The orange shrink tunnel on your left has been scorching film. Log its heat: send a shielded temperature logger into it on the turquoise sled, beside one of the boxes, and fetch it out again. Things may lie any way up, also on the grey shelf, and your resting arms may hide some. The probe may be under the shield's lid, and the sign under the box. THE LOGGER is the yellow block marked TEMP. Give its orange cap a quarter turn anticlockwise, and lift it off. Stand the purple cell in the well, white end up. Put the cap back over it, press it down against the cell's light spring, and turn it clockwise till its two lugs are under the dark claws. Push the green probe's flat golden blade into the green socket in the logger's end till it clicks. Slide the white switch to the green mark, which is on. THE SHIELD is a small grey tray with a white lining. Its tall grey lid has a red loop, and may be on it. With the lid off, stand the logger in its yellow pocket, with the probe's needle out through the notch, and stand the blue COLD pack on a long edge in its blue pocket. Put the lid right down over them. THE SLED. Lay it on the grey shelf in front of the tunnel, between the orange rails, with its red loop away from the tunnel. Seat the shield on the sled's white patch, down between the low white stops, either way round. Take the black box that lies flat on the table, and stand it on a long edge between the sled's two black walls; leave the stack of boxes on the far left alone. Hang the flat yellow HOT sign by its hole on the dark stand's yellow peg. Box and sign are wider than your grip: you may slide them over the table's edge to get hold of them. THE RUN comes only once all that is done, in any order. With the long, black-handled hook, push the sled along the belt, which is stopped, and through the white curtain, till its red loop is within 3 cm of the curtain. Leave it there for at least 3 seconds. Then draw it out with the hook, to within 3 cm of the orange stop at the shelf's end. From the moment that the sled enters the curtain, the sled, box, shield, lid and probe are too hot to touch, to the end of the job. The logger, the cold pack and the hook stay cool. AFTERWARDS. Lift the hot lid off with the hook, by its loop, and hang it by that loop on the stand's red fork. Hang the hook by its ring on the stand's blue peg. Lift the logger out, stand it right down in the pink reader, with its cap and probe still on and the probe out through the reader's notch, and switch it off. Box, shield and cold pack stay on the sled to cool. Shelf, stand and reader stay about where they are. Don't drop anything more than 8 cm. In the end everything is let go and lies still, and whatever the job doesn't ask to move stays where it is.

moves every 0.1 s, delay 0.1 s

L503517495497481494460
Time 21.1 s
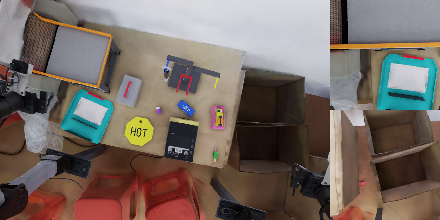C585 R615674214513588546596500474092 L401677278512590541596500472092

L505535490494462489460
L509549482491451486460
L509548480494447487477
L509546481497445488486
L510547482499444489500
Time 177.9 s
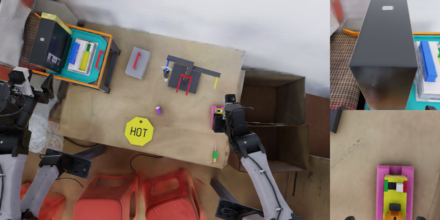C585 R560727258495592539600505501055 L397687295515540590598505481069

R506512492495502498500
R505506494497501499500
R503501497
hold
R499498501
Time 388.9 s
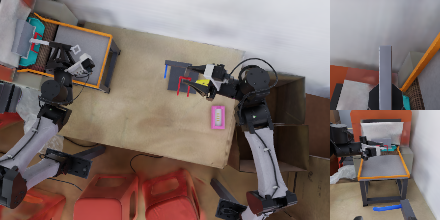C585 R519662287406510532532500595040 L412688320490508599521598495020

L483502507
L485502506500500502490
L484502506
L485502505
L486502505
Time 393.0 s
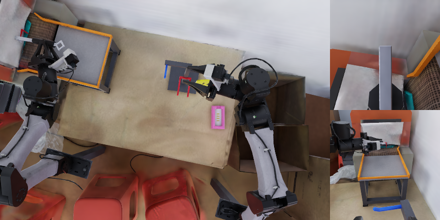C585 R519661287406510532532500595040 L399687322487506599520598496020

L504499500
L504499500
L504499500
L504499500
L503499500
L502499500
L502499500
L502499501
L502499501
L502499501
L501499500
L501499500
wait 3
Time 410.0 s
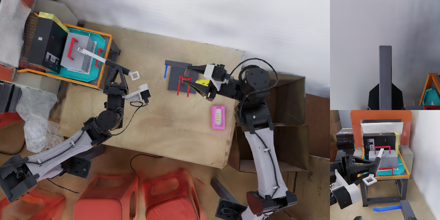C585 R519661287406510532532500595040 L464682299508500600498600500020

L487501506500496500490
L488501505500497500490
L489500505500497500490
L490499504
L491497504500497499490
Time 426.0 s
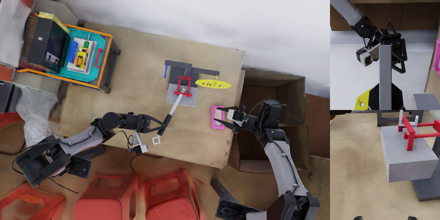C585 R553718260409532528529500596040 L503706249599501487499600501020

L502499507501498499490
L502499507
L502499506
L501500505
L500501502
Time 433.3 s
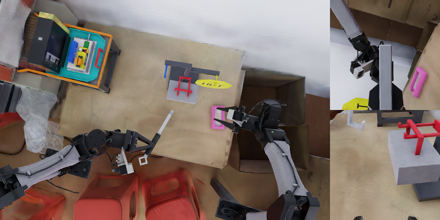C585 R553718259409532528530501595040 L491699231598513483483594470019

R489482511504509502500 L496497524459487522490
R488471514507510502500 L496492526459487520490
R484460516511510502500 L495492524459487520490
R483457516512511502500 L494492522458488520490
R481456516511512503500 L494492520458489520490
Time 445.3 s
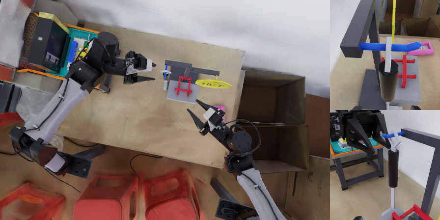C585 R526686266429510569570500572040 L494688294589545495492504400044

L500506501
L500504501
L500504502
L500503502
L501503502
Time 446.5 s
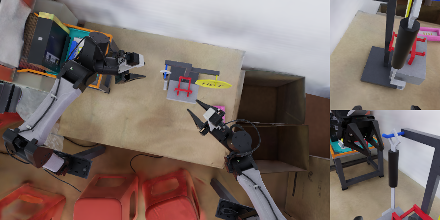C585 R526686266429510569570500572040 L482693297583555505508496400044

L443473506494464510500
L443480507493462510500
L442486508493461509500
L442487509493460508500
L441485510496459506500
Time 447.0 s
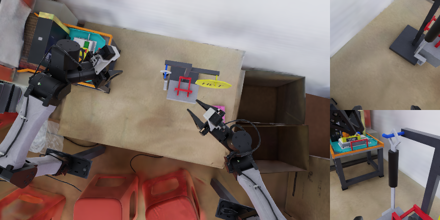C585 R526686266429510569570500572040 L462685300566567534549495413044

L441483511498459505500
L441486511501459503500
L442488512502459501500
L444495511503461500500
L448497511505462500500
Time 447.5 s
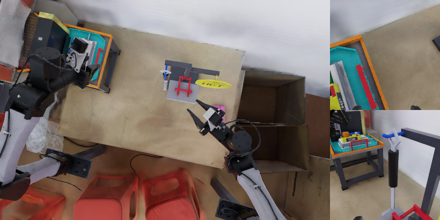C585 R526686266429510569570500572040 L441683303540573556583498444044

L455502508505468500500
L461503506506473500500
L474495508507481498500
L486486509509487497500
L495480511510492496500
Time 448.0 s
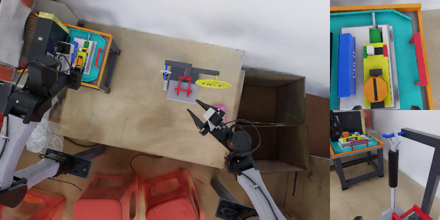C585 R526686266429510569570500572040 L426691302517577561596501472044

L498479509510495496500
L499480508509496497500
L499481508509496497500
L499483507508497497500
L501488505506498498500
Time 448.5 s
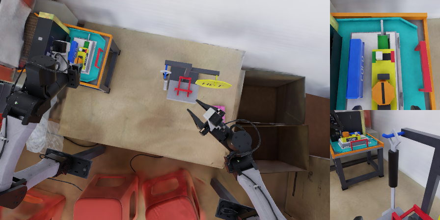C585 R526686266429510569570500572040 L425688304515574565597501476044

L501494503503499499500
L501500502
L502502500
L502503500
L501503500
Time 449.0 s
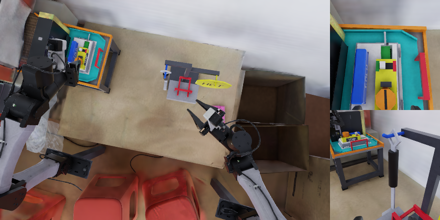C585 R526686266429510569570500572040 L425685305515571569598501478044

L501503500
L501503500
L501503500
L500502500
L500502500
L501502500
L502505506500501500500
L503509512501500499500
L504513515
L505517516
L503513512
L502511510
L502510509
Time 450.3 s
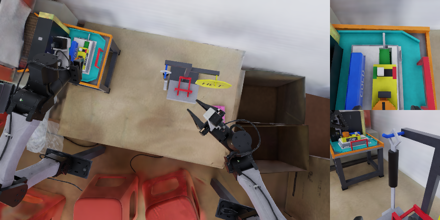C585 R526686266429510569570500572040 L426689308515571569598501478044

L501510508
L501511506
L500511504499500500500
L499512503
L499512502
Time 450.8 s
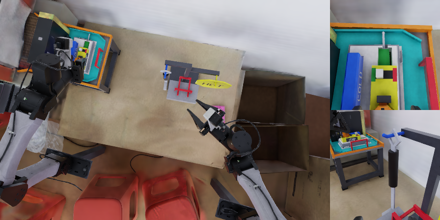C585 R526686266429510569570500572040 L426692309515570569598501478044

L499512502
L499507502
L500502503
L500500503
L500501503
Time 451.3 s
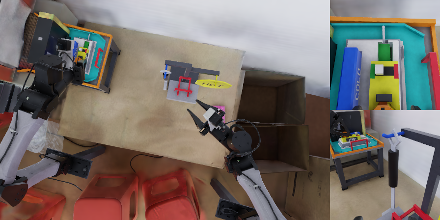C585 R526686266429510569570500572040 L426695309515571569598501478044

L500501503
L500502502
L499502501
L499502501
hold
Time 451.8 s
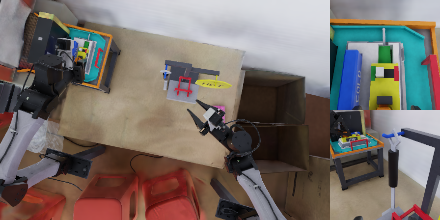C585 R526686266429510569570500572040 L426695309515571569598501478044

hold
hold
hold
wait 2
L500502500499500501494
L500505500498500501494
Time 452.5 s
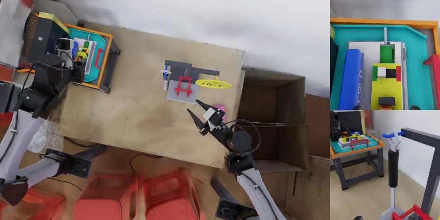C585 R526686266429510569570500572040 L426696309515571569598501479043

L500506500
L500506499498501501500
L500506499498500501500
L500508499497500501500
L500507499
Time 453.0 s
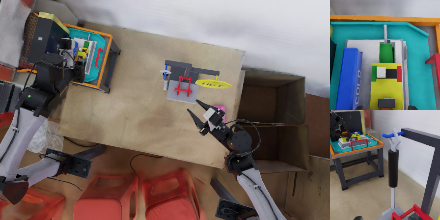C585 R526686266429510569570500572040 L426697310514572568598501479039

L500505498
L499502498
L499501498
L499501497
L499501497
L499501498
L499501498
L499501498
L500501498
L500501498
L499501498
L500500498
hold
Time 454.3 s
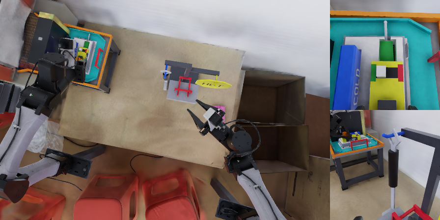C585 R526686266429510569570500572040 L426699310514573566598501479039

hold
hold
L500498500
L501498500
L501498501501500500462
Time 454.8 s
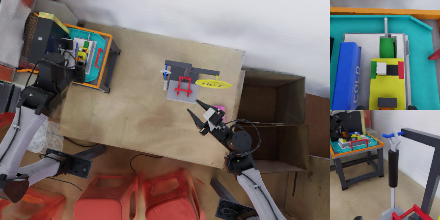C585 R526686266429510569570500572040 L426699309513574566598501479039

L500498501501500500462
L500498501501500500471
L501498500501500500471
L501498500501500500471
L501498501
L501498500
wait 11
L499497499499500500490
L498495497498500501490
L498492496
L498489494497500501490
L498481495
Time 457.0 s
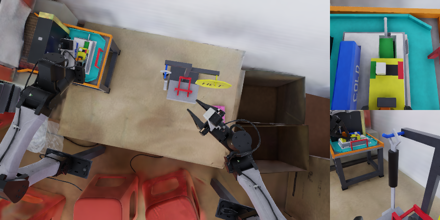C585 R526686266429510569570500572040 L426699309513575565598501478030

L499474496
L500467500500500500490
L501464503502501499490
L501475503
L501489502
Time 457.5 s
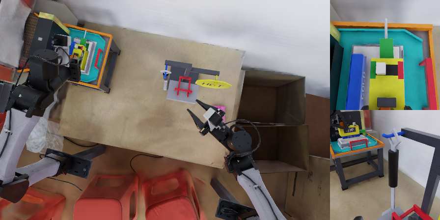C585 R526686266429510569570500572040 L426688309514573567598501478030

hold
hold
L501499502
L501498503
L501498503
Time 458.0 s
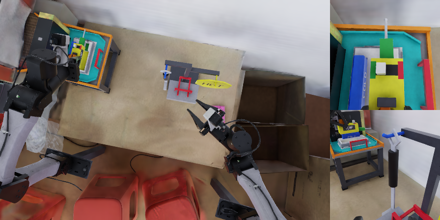C585 R526686266429510569570500572040 L426687308514574566598501478030

L501498504
L500501503
L500502502
hold
hold
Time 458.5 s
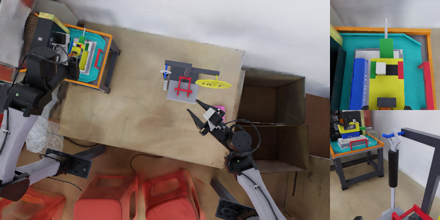C585 R526686266429510569570500572040 L426687309514574566598502478030

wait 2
R508507490495506498500 L503493481498496500490
R516513481490512497500 L506487462497493501490
R521514470488515496500 L514479448499491500490
R521505464489515497500 L520470440503491498490
R522501464490515497500 L525473439506490496490
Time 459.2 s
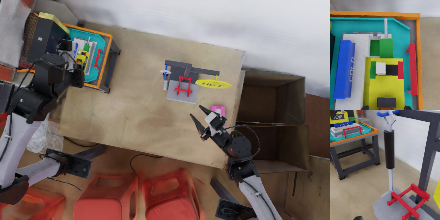C585 R530691260435519574575503566040 L431686300513577562598501478030

R523506464488516497500 L528485440506488495490
R525514466486518496500 L533509441503488496490
R527519466485519495500 L533530442500487498490
R530523469484521495500 L532541444499487500490
R533525471483522495500 L532540447501486500490
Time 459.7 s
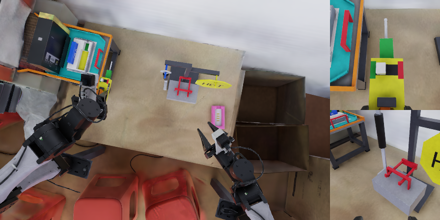C585 R537691247449529581586507551040 L452684275519574564597495477030

R534528475483523494500 L536539452502487500490
R535530478483524494500 L538543455503487500490
R535532481483524494500 L538546459503488501490
R536533482483524494500 L538545462504489500490
R536531482483524493500 L538544468505489500490
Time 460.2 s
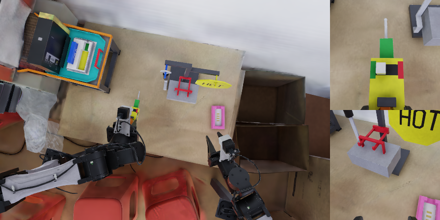C585 R546700239472547584596509527040 L474700252518577561598494479030

R536529482483524493500 L541539472506490498490
R535526483484524493500 L544535476507491496490
R535523485485524494500 L545535478507492496490
R530519489487522494500 L547536480507494496490
R526517492488519494500 L549537480507495495490
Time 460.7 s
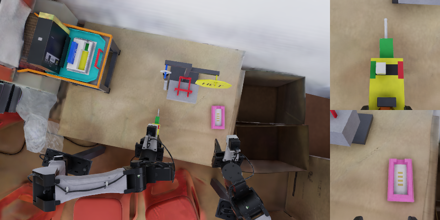C585 R557711234497565576600505500040 L494720237514579560598496483030

R519509495492514495500 L536534486507496496490
R514502496496509497500 L522531492508496497490
R510497497499506498500 L504526500508497500490
R508495498500505498500 L494524505509497503490
R507495499500504498500 L492515506509497503490
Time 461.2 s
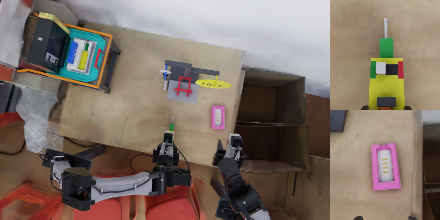C585 R561716233506571570599502489040 L507735231515579560598492484030

R507495499500504498500 L489511506509497504490
R506495499500503498500 L487508505508498504490
R504496499 L486506505508498504490
R502498499 L486506505508498504490
R501498500 L485506505508498505490
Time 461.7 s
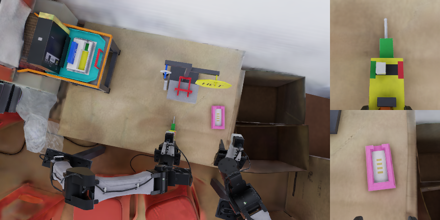C585 R563715232510571569599500486040 L508737231516578560598491485030

L487503505507498504490
R499498501 L492501504506499503490
L494500504505499502490
L496500503503499502490
L497501501
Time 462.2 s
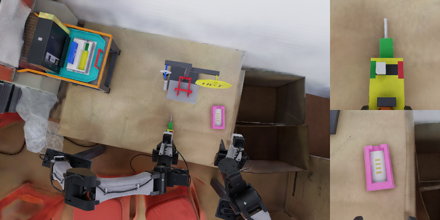C585 R563715232511571569599500485040 L506738232514574565599494486030

L497502500
L498501499
L498500499
L498500499
hold
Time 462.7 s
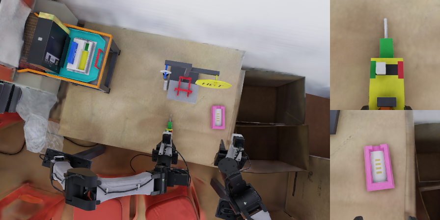C585 R563715232511571569599500485040 L505739233513574566599495487030

hold
hold
hold
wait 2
L502507500500500501490
L502515499500500503490
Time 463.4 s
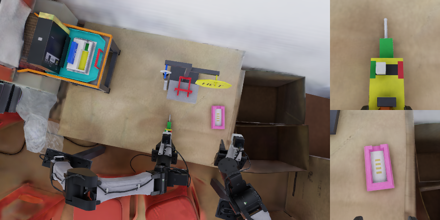C585 R563715232511571569599500485040 L505739233512574566599496487030

L502517499500501504490
L502514499
L503504500
L504502500
L504502500499500499517
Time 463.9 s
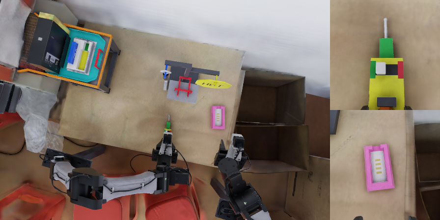C585 R563715232511571569599500485040 L504744232509574567599501486030

L504502500499500499517
L504502500499500499516
L503502500
L503502500
L503501500
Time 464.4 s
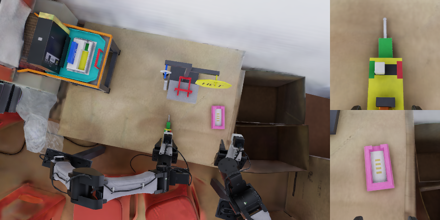C585 R563715232511571569599500485040 L504744232509574567599501486046

L503501500
L502501499
L500491490499503498500
L499481481499505496500
L498471473499507494500
L496462468499508492500
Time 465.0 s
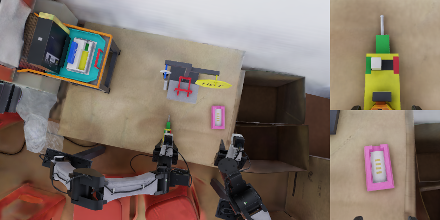C585 R563715232511571569599500485040 L505744230510574567599501484046

L496464478499506492500
L496472490499503494500
L495484499499501497500
L494491502
L494491502
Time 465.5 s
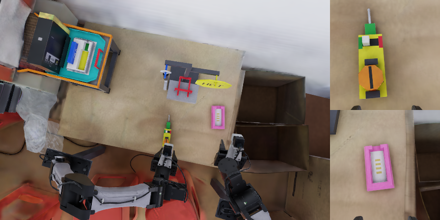C585 R563715232511571569599500485040 L505736222519573565597495477046

L494492502
L496491502
L499490501
L500493501
hold
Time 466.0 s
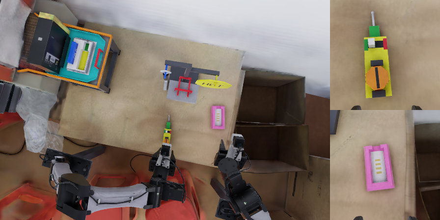C585 R563715232511571569599500485040 L504734222520573565597494477046

L500503501
L500503500
L500503499
L500503499
L500503499
L500503499
L500503499
L500502499
L500502499
R500500500500500500514 L493486500501504498500
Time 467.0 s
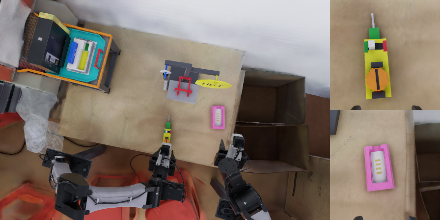C585 R563715232511571569599500485040 L504734223520573565597494477046

R500500500500500500514 L487470500502509496500
R500500500500500500508 L482464506504515493500
L487460510505520489500
R484503498501501501500 L494469513506523488500
R467506496503503502500 L502479514507525489500
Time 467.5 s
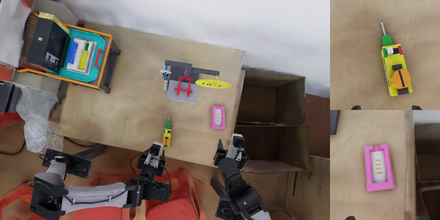C585 R563714232510571569599500485054 L494727225530571563593493464046

R452511494503503502500 L508484513508527488500
R451516494501504501500 L511482511508529487500
R455518495501505500500 L513476510509532485500
R456516495501505500500 L515471509510534482500
R455516494502504499500 L511470511512537481500
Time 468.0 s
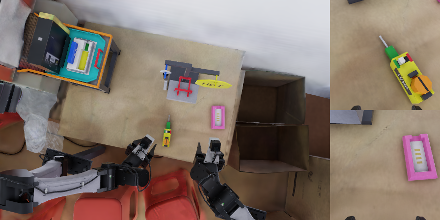C585 R541718229503571571599505491054 L487727233552565556577491437046

R455517494502504499500 L508470513513539481500
R456518493501503498500 L507468512514539481500
R457519494501503497500 L508465509514540480500
R454518495502502498500 L509465505514540480500
R453519495502502499500 L507466503514540481500
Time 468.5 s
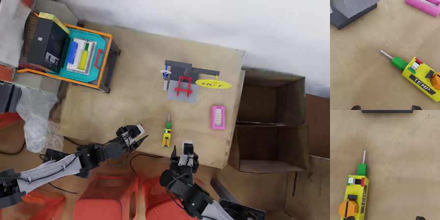C585 R517722227498570572599509494054 L481726244575554538550492414046

R462524495502501498500 L504469500514539482500
R472529496502501497500 L502472498513539483500
R492534496501502494500 L499478506512534485500
R504537497500503492500 L497484514510529487500
R510529498500503492500 L502483508508522489500
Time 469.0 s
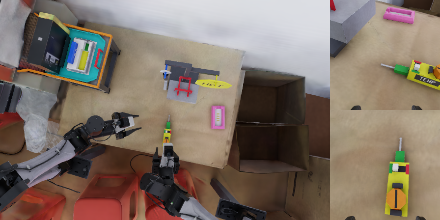C585 R501728225494569572599512497054 L476724253590541516519495402046

R512523498500503492500 L510476500508517489500
R513519497500503492500 L515473493508514490500
R513519497500503492500 L514477495506510491500
R513519497500502491500 L512479497505508492500
R513519497500502491500 L512480499505506493500
